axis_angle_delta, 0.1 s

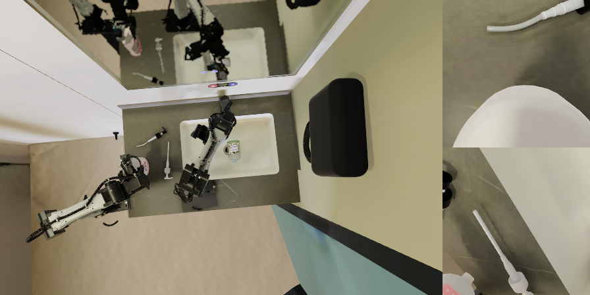R 238 -294 268, 9 58 -81, -56 -64 -52, 80. L 152 15 284, 53 -5 -84, -2 -100 5, 51. Camera 66 -374 1445, 10 -1 -100, -17 -98 0

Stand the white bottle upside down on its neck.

right position: -2.8 -4.6 -1.1; rotation: -0.72 -0.13 0.68 10.2; gripper: 8.6
left position: -0.9 1.1 -2.8; rotation: 0.79 0.61 0.09 5.5; gripper: 4.1
